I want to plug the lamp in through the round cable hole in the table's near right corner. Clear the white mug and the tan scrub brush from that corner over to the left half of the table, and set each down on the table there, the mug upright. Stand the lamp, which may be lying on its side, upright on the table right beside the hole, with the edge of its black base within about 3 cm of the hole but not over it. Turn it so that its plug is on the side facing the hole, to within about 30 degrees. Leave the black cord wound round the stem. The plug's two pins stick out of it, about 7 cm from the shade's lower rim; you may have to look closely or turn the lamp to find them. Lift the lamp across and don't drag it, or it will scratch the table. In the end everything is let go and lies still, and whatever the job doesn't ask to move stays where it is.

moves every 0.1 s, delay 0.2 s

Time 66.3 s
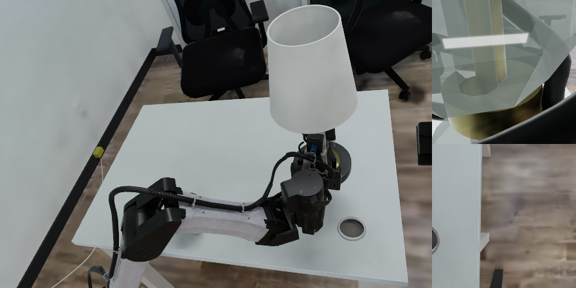C544 R562628344509589545597502477092 L514653385532502595595505468032

L505534497496499498490
L506534497496499498490
L505534497496499498490
L505536496496499499490
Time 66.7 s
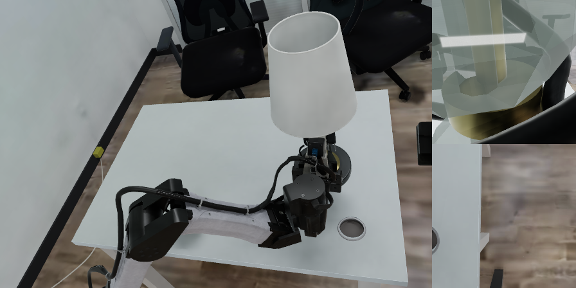C544 R562628344509589545597502477092 L514656386531501595595505469032

L505534496495500499490
L505531496495500499490
L505529496496500498490
L504529496496500498490
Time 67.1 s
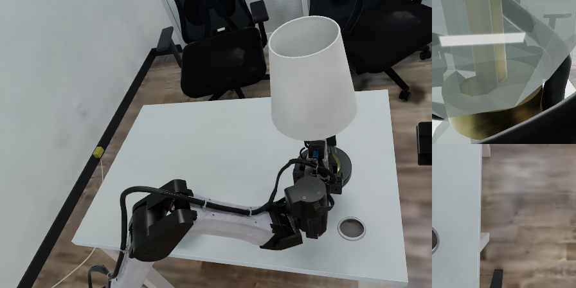C544 R562628344509589545597502477092 L514658386530501595595505470032

L504529496496500499490
L504529496495500499490
L504530496495500499490
L504529496495500499490
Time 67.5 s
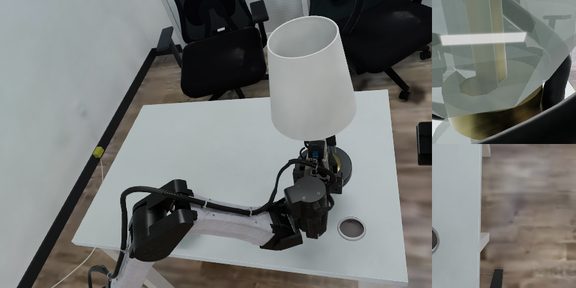C544 R562628344509589545597502477092 L514658386530501595595505470032

L504529496495500499490
L505540496495500500490
L506550497496500500490
L506557497496500501490
L505559497495500502490
L504554497495500503490
L503542496496500501490
L503537496496500500490
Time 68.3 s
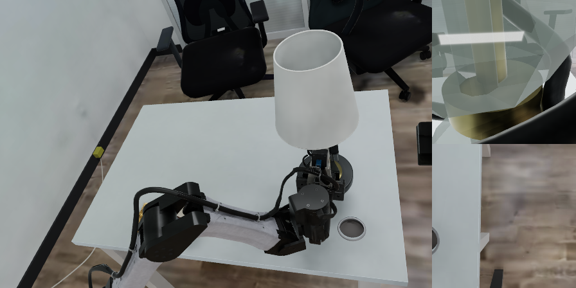C544 R562628344509589545597502477092 L515666386530502595595506470032

L503535496496500499490
L503537496496500500490
L503539497496500500490
L503540497496500500490
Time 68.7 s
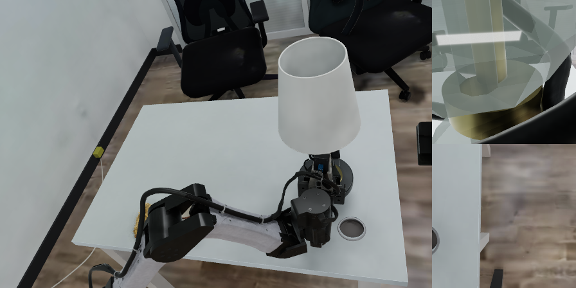C544 R562628344509589545597502477092 L515669386530502595595507470032

L503538497496500500490
L502535497496500499490
L502531496496500499490
L502528497496500498490
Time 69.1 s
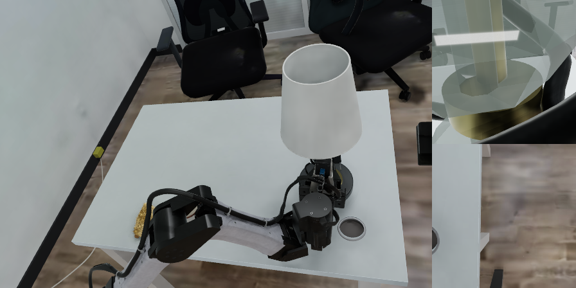C544 R562628344509589545597502477092 L515673386530502595595508470032

L502527497496500498490
L502527496496500498490
L502527497496500498490
L502527497496500498490
L502527497496500498490
L502527497496500498490
L502527497496500498490
L502524497496500498490
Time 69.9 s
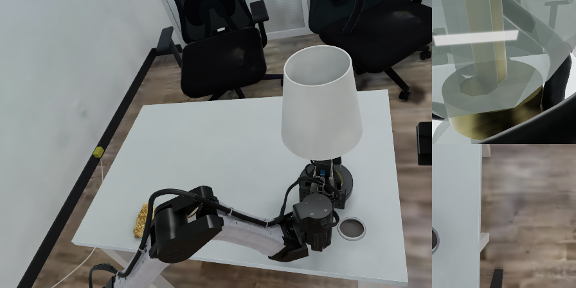C544 R562628344509589545597502477092 L515674386530503595595509470032

L502515497497500496490
L502503497498500495490
L502496497498500494490
L503495497498500493490
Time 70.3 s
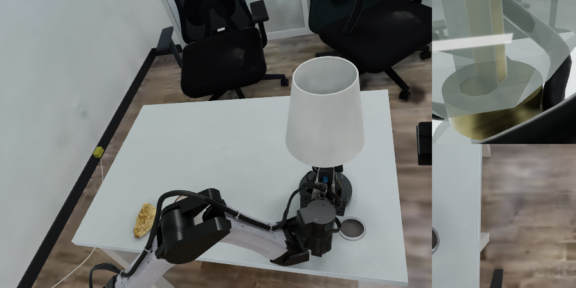C544 R562628344509589545597502477092 L514682386530506595595512470032

L503495497499500494490
L503494497499500494490
L503494497499500494490
L503494497499500494490
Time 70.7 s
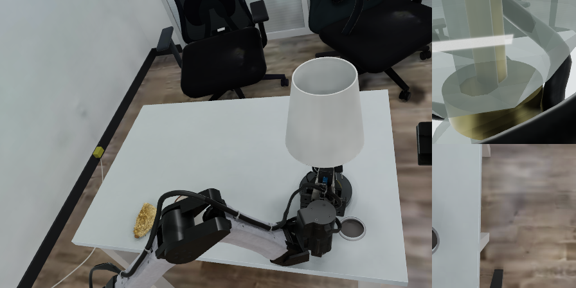C544 R562628344509589545597502477092 L514682386530506595595512470032

L503497497499500492490
L503500496499500490490
L503506496499500491490
L503513496498500494490
L502517496498500497490
L502517497498500498490
L501519497498500500490
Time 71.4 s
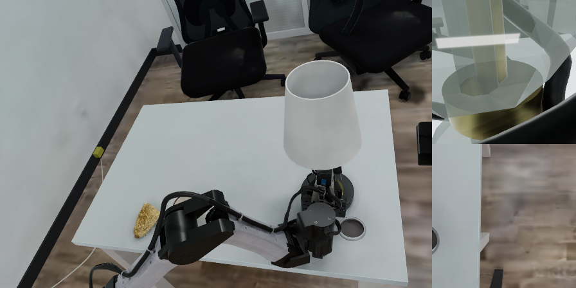C544 R562628344509589545597502477092 L515684386530505595595507470032

L500519496
L500521496
L500524496498501502490
L499527496497501503490
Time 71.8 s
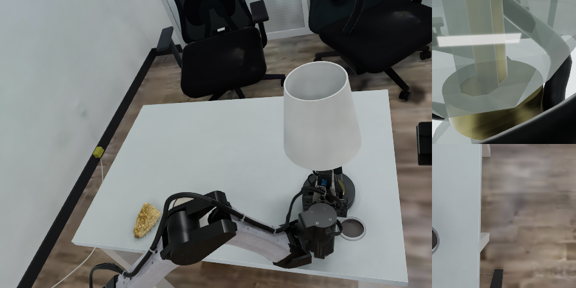C544 R562628344509589545597502477092 L515684386529504595595505470032

L499530496497501504490
L499531496497501504490
L499531496497501504490
L498531496496502504490
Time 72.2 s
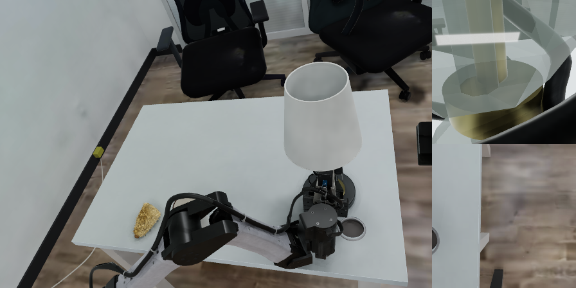C544 R562628344509589545597502477092 L516684386528503596596506471032

L498531495496502504490
L498531495496502504490
L498531495496502504490
L498531495496502504490
L498531495496502504490
L498531495496502504490
L498530496496502503490
L497530496497502503490
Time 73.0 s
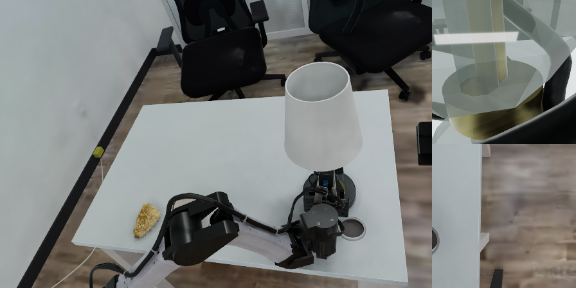C544 R562628344509589545597502477092 L516684386528503596596506472032

L497529496497502503490
L497529496497502503490
L498514498498501502490
L500500499500500501490
L500500499500500501540
L500501499500500501540
L500501499500500502540
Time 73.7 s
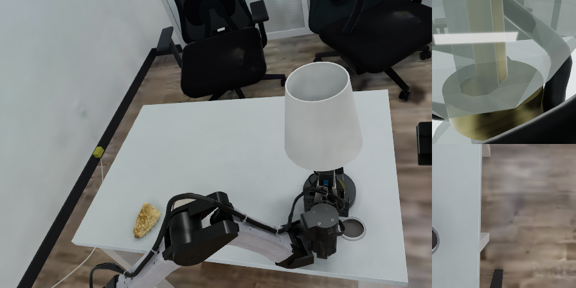C544 R562628344509589545597502477092 L516684386528503596596505472036

L498504499500500503522
L498504500500500504516
L498505500500500504506
L498504500500500504500
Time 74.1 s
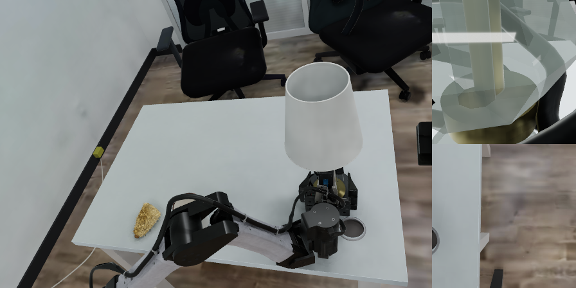C544 R562628344509589545597502477092 L517683386528503596596503472091

L498505500500500504500
L498505500500500504500
L498505499500500504500
L498505500500500505500
L498505500500500505500
L498505500500500505500
L498505500500500505500
L497505500500500505500
L498504500500500504500
L498504500500500503500
